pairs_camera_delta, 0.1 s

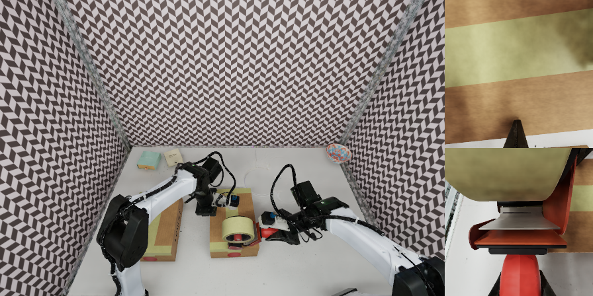R 154 290 723, -69 52 51, -3 -72 70, 27. L -35 243 813, 24 70 68, -9 71 -70, 0. Camera 856, -1 -70 -72

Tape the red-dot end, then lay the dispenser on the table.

R: position x=+40 y=+20 z=-12 rotation rx=-4.5 ry=-2.3 rz=-3.2 grip=-27 | L: position x=-2 y=+8 z=+7 rotation rx=-1.1 ry=-0.8 rz=+0.8 grip=+1
